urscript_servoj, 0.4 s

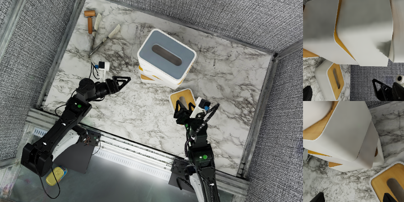R joints 29 58 51 -24 -3 35, 295 -139 254, 74 44 -51, 15 -85 -51, 65. L joints -13 61 34 9 32 -70, 314 139 232, 66 -71 -26, 4 -31 95, 93. Camera 167 -29 1199, 10 3 -99, 31 -95 0
servoj([0.4977, 1.0048, 0.8874, -0.4165, -0.0528, 0.6049]) # right
rq_move(79) # right
servoj([-0.2203, 1.0657, 0.6001, 0.1586, 0.5666, -1.2201]) # left
rq_move(1) # left

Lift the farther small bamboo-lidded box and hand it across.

servoj([0.3489, 1.1449, 0.8559, -0.4524, -0.2197, 0.1679]) # right
rq_move(81) # right
servoj([-0.3113, 1.0791, 0.5072, 0.4477, 0.6070, -1.3944]) # left
rq_move(0) # left
